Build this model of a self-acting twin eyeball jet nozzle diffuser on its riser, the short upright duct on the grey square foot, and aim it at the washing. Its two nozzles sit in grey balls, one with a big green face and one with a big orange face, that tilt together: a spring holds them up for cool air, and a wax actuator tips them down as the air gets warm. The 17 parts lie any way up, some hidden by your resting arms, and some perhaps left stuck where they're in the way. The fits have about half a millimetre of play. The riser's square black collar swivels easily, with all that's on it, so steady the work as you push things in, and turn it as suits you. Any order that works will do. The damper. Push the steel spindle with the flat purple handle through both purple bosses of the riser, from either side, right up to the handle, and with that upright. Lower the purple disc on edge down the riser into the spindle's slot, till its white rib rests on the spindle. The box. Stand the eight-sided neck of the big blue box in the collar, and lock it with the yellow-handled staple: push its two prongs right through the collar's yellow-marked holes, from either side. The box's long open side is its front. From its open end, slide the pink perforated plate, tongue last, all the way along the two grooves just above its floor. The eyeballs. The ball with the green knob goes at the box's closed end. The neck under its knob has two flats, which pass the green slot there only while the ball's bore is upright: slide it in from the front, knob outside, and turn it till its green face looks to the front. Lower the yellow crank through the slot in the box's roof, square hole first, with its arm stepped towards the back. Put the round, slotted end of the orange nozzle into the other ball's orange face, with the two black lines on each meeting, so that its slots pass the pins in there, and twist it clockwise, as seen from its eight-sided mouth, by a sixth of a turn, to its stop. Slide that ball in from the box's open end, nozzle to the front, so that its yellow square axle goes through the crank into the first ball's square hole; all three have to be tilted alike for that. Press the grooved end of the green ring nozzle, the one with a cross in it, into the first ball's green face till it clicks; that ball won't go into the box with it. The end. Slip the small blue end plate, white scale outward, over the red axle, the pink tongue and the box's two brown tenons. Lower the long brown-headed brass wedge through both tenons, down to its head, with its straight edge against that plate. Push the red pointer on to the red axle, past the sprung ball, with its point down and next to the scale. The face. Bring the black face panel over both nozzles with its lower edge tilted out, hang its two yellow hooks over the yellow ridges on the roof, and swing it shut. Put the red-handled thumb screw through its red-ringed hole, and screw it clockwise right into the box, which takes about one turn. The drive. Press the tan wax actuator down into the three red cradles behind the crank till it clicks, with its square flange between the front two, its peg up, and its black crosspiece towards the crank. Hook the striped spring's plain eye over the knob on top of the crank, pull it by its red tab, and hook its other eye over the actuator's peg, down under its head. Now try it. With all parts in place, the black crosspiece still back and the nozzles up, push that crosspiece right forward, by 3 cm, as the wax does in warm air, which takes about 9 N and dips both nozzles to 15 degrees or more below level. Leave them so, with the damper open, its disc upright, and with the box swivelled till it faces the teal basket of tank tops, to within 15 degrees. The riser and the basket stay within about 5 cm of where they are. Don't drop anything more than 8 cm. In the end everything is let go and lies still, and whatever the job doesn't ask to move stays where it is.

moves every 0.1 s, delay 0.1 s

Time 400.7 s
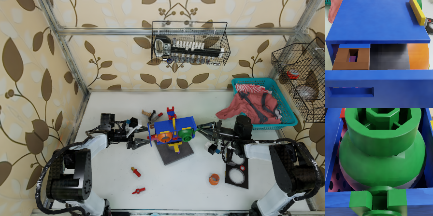C550 R537683369407509534496401516017 L482685362595527515516499401062

L501498501
hold
hold
hold
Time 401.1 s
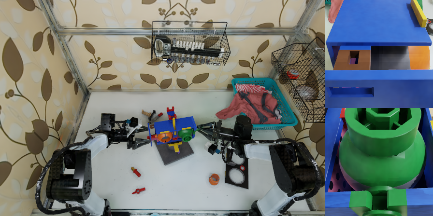C550 R537683369407509534496401516017 L482685362595527515516499401062

L502499500
L503498500
L504499500
L504499500
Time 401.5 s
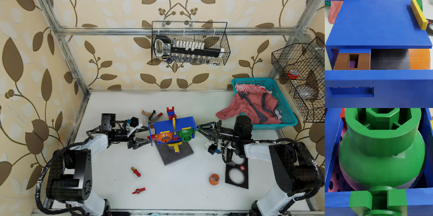C550 R537683369407509534496401516017 L483685362595527515516499401062

L504499501
L505500501
L504499501
L504499500
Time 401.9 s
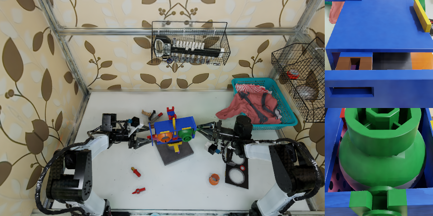C550 R537683369407509534496401516017 L484685362595527516517499401062

hold
hold
L504499500
L507499501
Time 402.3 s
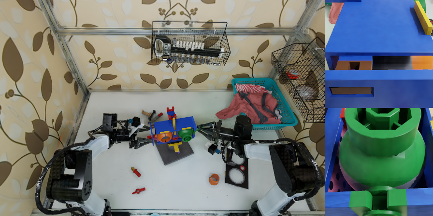C550 R537683369407509534496401516017 L484685362595527516517499401062

L509500501
L509500502
L509499501501501498490
L510498501501502498490
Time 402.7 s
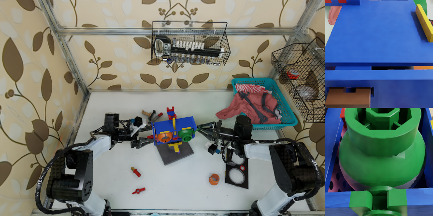C550 R537683369407509534496401516017 L486685363595527516517499401062

L508498500501502498490
L506498500501502498490
L504498500501502498490
L504498500501503498490
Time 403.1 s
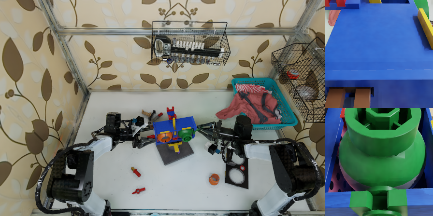C550 R537683369407509534496401516017 L488685363595527516517499401062

L503498500501503498490
L503498500501503498490
L503498500501503498490
L503498500
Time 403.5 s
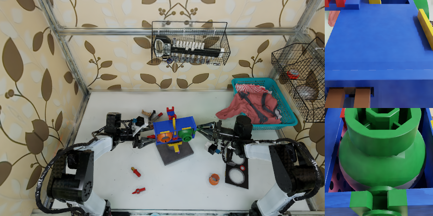C550 R537683369407509534496401516017 L488685363595527516517499401062

L502498500
L502498500
L501499500500501499514
L500500500500500500512
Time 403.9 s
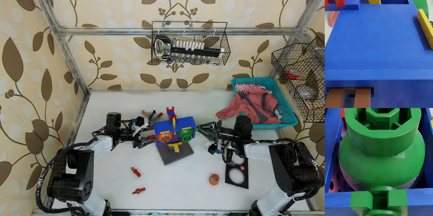C550 R537683369407509534496401516017 L488685363595527516517499401062

L500500500500500500511
L498502501
L497503501
L497503501
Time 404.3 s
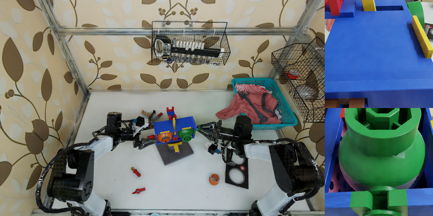C550 R537683369407509534496401516017 L489684362596525515515501401072

L497503501
L497503501
L498503501
L498503501
L499503501
L499503501
L499502501
L499501501
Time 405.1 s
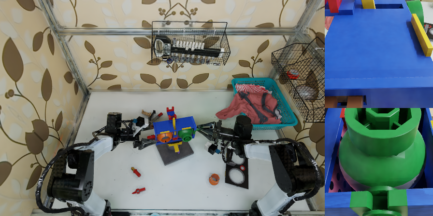C550 R537683369407509534496401516017 L489684362595526515515500401072

hold
hold
hold
hold
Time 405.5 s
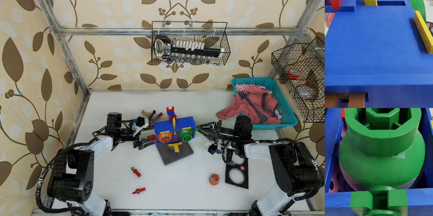C550 R537683369407509534496401516017 L489685362595527515516499401072

L487496499
L475493497
L466485491499500503500
L465475482498502505500
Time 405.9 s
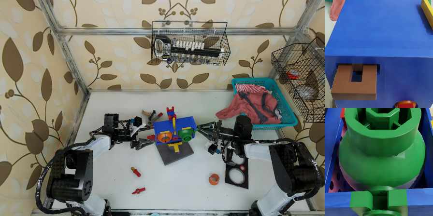C550 R537683369407509534496401516017 L483685363594529518519498402072

L479465464491504515500
L490462449484504524500
L497464438479503532500
L497469433476502537500
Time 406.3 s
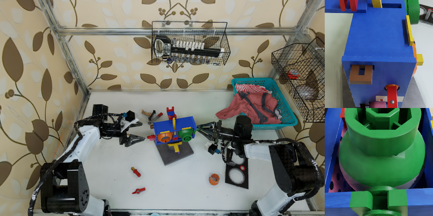C550 R537683369407509534496401516017 L476672358588544518520499402072

L493486435473500541500
L489499438472498543500
L485523441471497544500
L482539446471496545500
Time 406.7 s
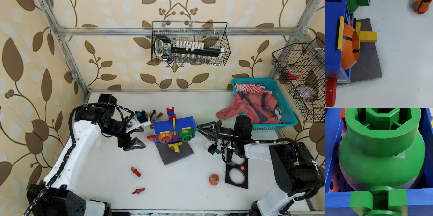C550 R537683369407509534496401516017 L479661341567574505517491402072

L481556452475496546500
L481563458481496547500
L481568461489496548500
L481567465496496548500
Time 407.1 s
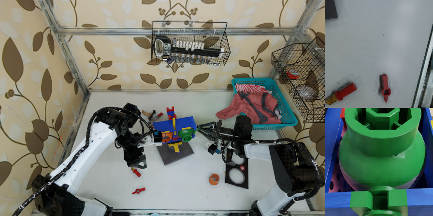C550 R537683369407509534496401516017 L478676325530594485521478405072

L483560473505497543500
L486553481512497538500
L489539491513496528500
L491528497512496520500
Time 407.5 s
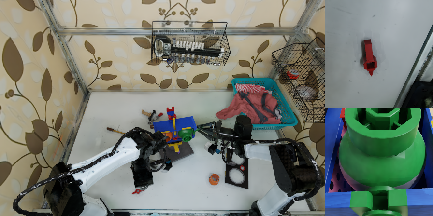C550 R537683369407509534496401516017 L475694313488598485523488403072

L493516503508495512500
L493509504505496508500
L494505502502497506500
L494505500500498505500
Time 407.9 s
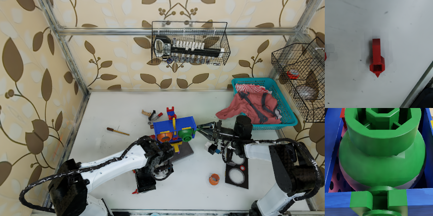C550 R537683369407509534496401516017 L475699313479598493527499404072

L494505499499499505500
L495505498499500505500
L495504498499500504500
L496502498499500503500
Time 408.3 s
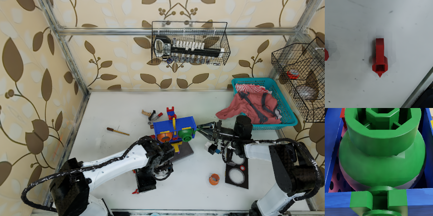C550 R537683369407509534496401516017 L474700313477597493528500404072

L497500498
L498500498
L498500498
L498499498
L498499499
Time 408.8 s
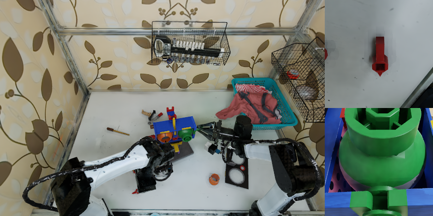C550 R537683369407509534496401516017 L474700313476597493528500404072

hold
hold
hold
hold
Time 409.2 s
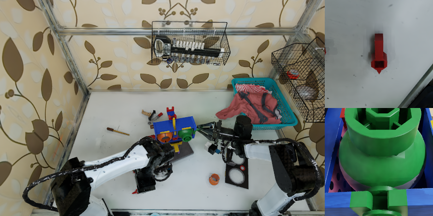C550 R537683369407509534496401516017 L473700313475596492528500404072

hold
L497514500500500500468
L493529499500500500468
L491540498501500500483
L495543502
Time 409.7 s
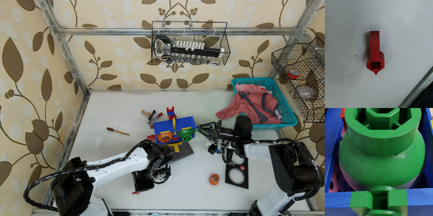C550 R537683369407509534496401516017 L470705311472595490528498404042

L500538507504500496500
L503533509504499495500
L505526509504500495500
L506521508504500495500
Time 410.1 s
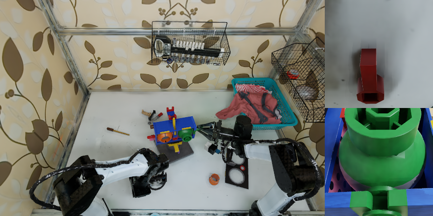C550 R537683369407509534496401516017 L467716309470595489529499404041

L506515508503501496500
L505511507503501496500
L505507507502500497500
L503505505502500497500
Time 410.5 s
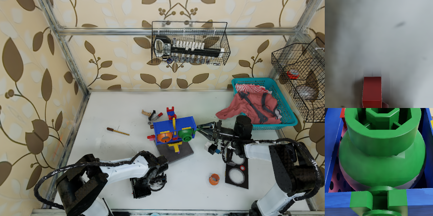C550 R537683369407509534496401516017 L467721310471595491529499404041

L503503505
L503502504
L503501504
L503501504
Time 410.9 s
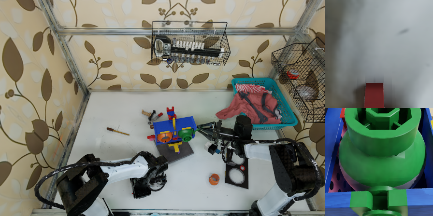C550 R537683369407509534496401516017 L467721310472596491529500404041

L502501503
L501501502
hold
hold
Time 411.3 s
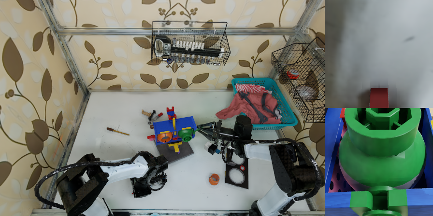C550 R537683369407509534496401516017 L468722311473596492529500404041

hold
L500499501500500500460
L500499500500500500460
L500499500500500500481
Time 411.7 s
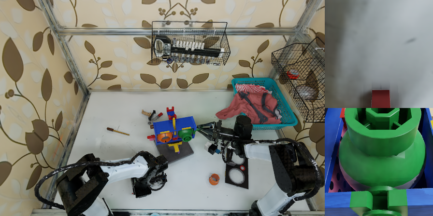C550 R537683369407509534496401516017 L468722311473596492529500404018

L501499500500500500483
L501499500500500500483
L501499500500500500483
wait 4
L500491500
L500483500500501500490
L501469502498501498490
L501458504497500496490
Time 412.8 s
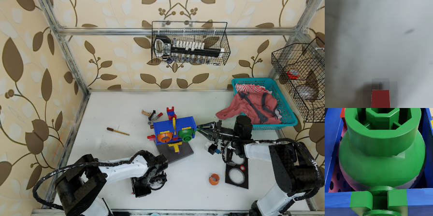C550 R537683369407509534496401516017 L468719311474596492528500404018

L499447513489499486490
L497441519482498478490
L497437523481500469490
L502437520484505462490
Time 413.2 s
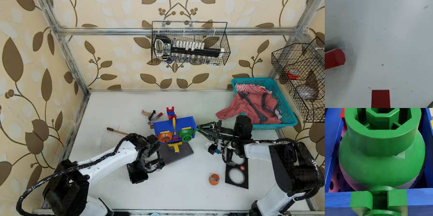C550 R537683369407509534496401516017 L468703321490599487535492407018

L506439515491508458490
L510439515497509455490
L514450518503508454490
L516460523507506453490
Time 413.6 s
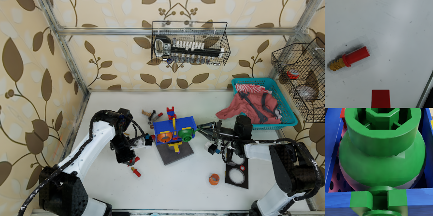C550 R537683369407509534496401516017 L465685331526595483530475408018

L517477527509504452490
L518487533510502451490
L519498538513499450490
L518504541515497451490
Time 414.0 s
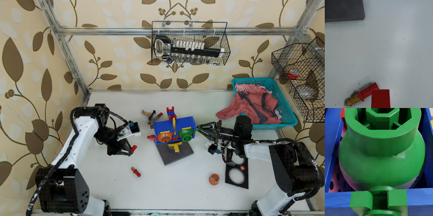C550 R537683369407509534496401516017 L465679339562578490521471406018

L518504545520494452490
L517501549524491453490
L523497542522492462490
L528492534519494472490
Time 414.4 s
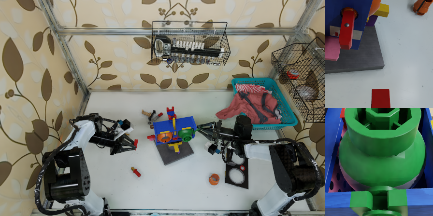C550 R537683369407509534496401516017 L468685349587549503517475405018

L525486526514496481490
L521483520511498485490
L512481515509499488490
L508484510506500490490
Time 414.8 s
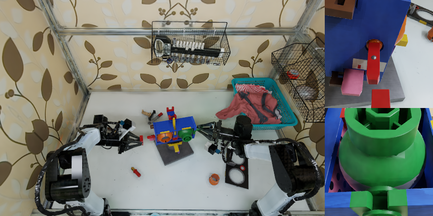C550 R537683369407509534496401516017 L474686356593535513520482404018

L506487504504501492490
L506489501503501493490
L505490499503501493490
L505490498503502494490
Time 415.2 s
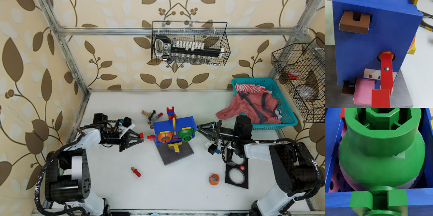C550 R537683369407509534496401516017 L474685357593533514520483404018

L504491499503502495490
L503493500502502496490
L501495500502501498490
L500498500
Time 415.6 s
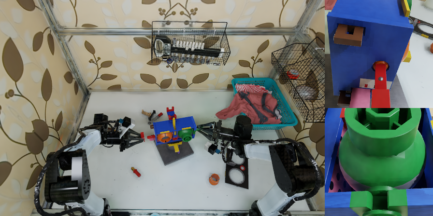C550 R537683369407509534496401516017 L475683357595529513518484403018

hold
hold
hold
L503501501
L507501501
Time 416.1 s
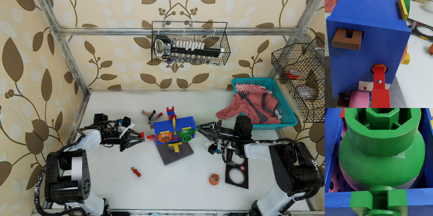C550 R537683369407509534496401516017 L475683357595528513518484403018

L507502501
L505503500
L502504501497498501490
L500505500497498501490
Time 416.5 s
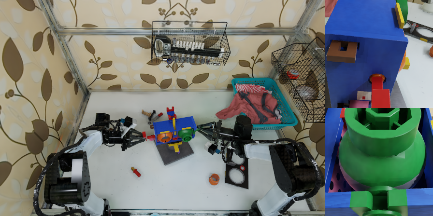C550 R537683369407509534496401516017 L477682357596527513517487402018

L500505500497499501490
L500505500497499501490
L500505500
L499505500
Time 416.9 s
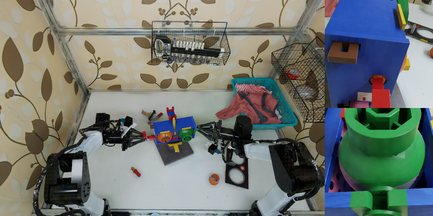C550 R537683369407509534496401516017 L478682357596527513517485403018

L499505500
L499505500
L499505500
L499504500
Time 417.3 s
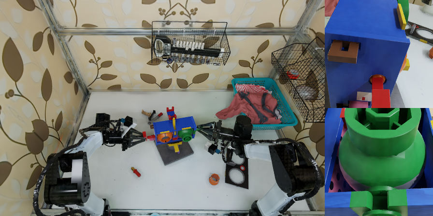C550 R537683369407509534496401516017 L478682357596527513517485403018

L499504501
L500503500
L500503500
L500502500
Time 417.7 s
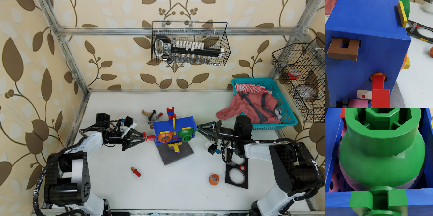C550 R537683369407509534496401516017 L477683357595528513518484403018

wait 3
L501501501
L503500501
L504500501
L504500501
